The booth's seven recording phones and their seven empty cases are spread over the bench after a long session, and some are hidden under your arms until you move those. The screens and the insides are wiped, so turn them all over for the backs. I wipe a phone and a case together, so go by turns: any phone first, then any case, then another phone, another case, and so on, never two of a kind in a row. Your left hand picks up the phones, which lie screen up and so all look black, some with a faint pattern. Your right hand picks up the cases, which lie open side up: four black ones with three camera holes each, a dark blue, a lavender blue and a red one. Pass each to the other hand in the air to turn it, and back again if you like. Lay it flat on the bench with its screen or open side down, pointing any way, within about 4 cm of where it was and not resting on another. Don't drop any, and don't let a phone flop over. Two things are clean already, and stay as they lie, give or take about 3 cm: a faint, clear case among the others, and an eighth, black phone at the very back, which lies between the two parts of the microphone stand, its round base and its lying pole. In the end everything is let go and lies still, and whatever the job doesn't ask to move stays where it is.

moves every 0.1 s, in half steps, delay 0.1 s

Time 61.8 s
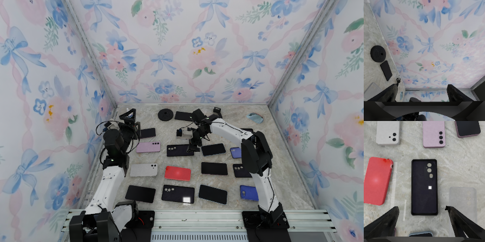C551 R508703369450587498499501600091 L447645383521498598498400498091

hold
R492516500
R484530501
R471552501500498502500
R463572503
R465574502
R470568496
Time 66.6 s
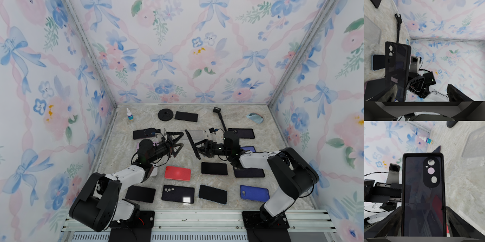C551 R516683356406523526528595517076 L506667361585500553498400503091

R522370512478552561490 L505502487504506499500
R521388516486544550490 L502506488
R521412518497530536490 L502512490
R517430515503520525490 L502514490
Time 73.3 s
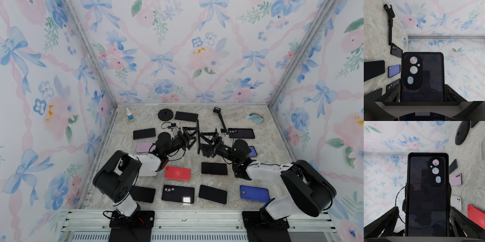C551 R524663357414498551498600500091 L525669370586500551501400499076

R580512476 L480540519532500557490
R547526476493496497500 L470538519545506574490
R524536480489494496500 L460534519554512581490
R507538485487494495500 L452538505555522588490
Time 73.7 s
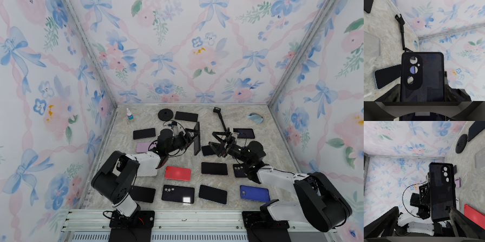C551 R534660355415495552496600504091 L522677373584520551532407484076

R504536491487496495500 L448546494552530591490
R503536493487500495500 L446550484548540590490
R505536495487500495500 L447550478546548588490
R505536495487500495500 L454554483543556583490
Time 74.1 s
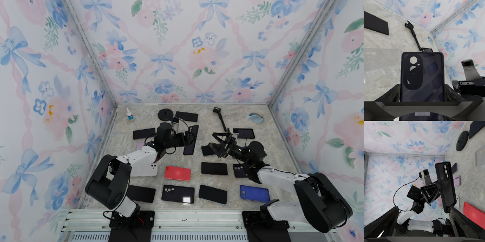C551 R534660354414495551496600504091 L515684373578541547560430460076

R505532497489500496500 L463558491542564581490
R502524498490502498500 L473566503536574578490
R502516500494502499500 L477584512533578575490
R502510500 L474594507525586570490
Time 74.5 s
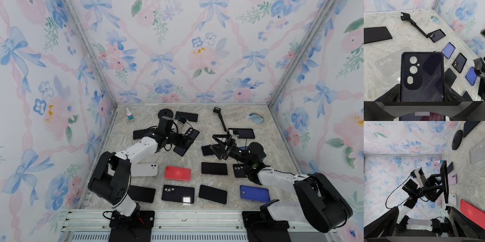C551 R535663354414498551498600500091 L511690374571562534563467430076

R500506502 L470594498522590565490
L469584492518592556490
L468578488515592548490
L469584482508574534490
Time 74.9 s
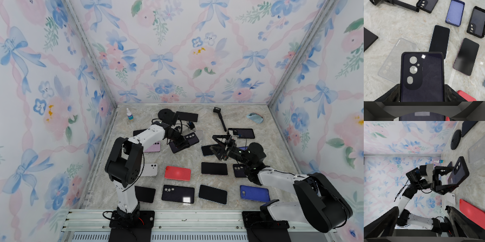C551 R535664353414499551498600499091 L509703376559580515533493406076

L471590480504556523490
L475590479497534514490
L484584487497520506490
L487568492496508501490
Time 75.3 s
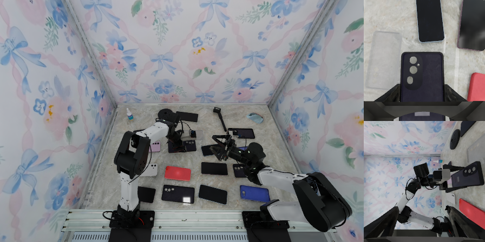C551 R535665354414499551498600498091 L506716373550586502505499400076

L489556494
L490540498
L492530500
R500496500 L490526498
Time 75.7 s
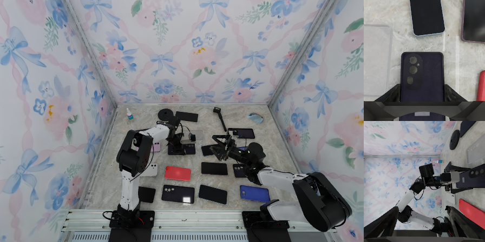C551 R535665354414499551498600498091 L506720373550587501503500400076

L489526494494498499490
L489526492494498499490
L489526492492498500490
L489524492492498500490
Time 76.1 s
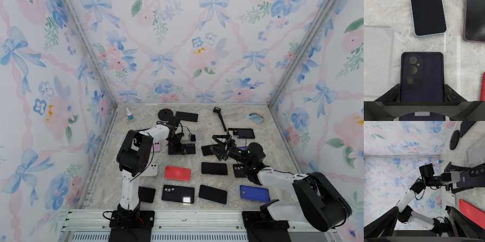C551 R535665354414499551498600498091 L506721374550586502502501400076

L491520492492498499490
L493512493
L499504494
L503500496
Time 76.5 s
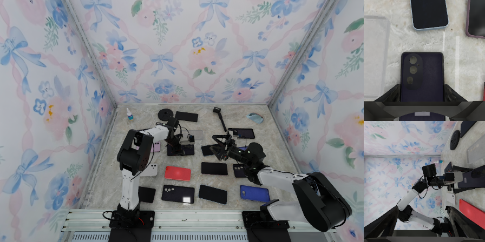C551 R535664354414499551498600498091 L504723373550586500504498400076

L503500496
L503500496
L503500496
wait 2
L500500498500500500516
L500500498500500500516
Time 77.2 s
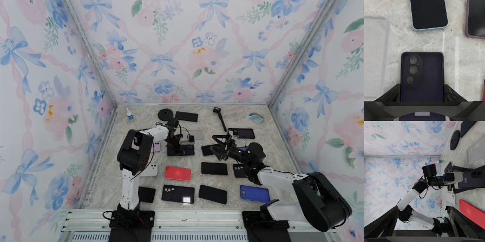C551 R535664354414499551498600498091 L504723373551586500504498400077

L500490498500500502515
L500482498
L498448502
L497414506
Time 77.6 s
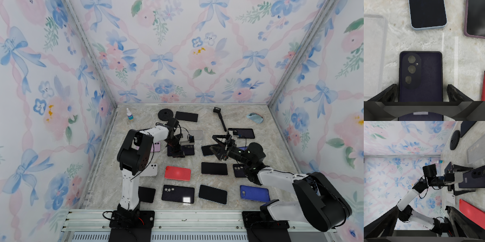C551 R535664354414499551498600498091 L504724372550587498503496400091

L468398520504498503500
L440392536507496505500
L390416553506492511500
L354444560505492517500
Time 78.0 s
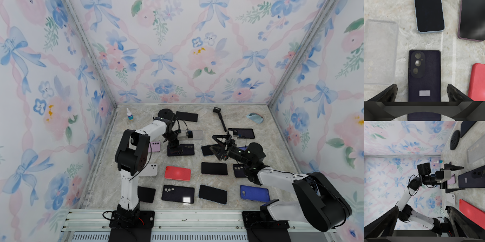C551 R535664354414499551498600498091 L497713377549587499506495400091

L332466562502492521500
L324484560499494526500
L325498556495496528500
L325504553494498529500
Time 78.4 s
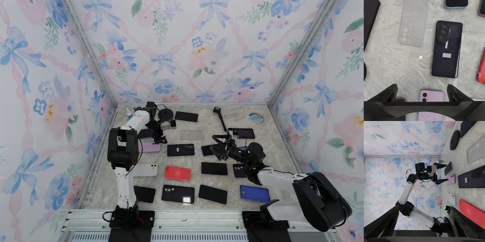C551 R535664354414499551498600498091 L473708389544590505514498401091

L330500549494498529500
L335496546492498529500
L365496534491500525500
L395498517490502521500
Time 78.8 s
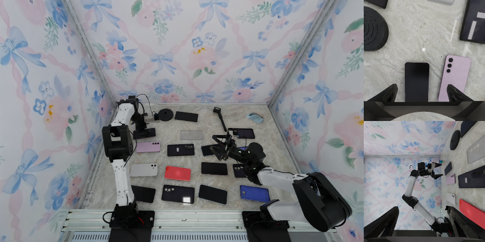C551 R535664354414499551498600499091 L443709404532594508521502402091

L441498491489504516500
L471496482490506510500
L490494480492504509500
L492492488497504507500
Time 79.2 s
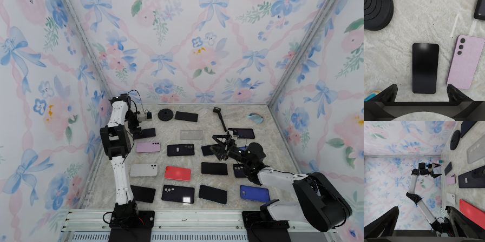C551 R535664354414499551498600499091 L436710404529596505520499402091

L493494495497502507500
L493494495499502508500
L493494497499502506500
L494498497
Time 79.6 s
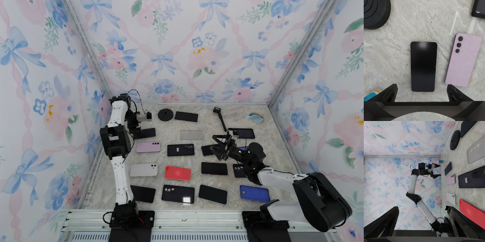C551 R535664354414499551498600499091 L435709403527596504519498402091

L496496497
L500496502
L500496502
L501496504
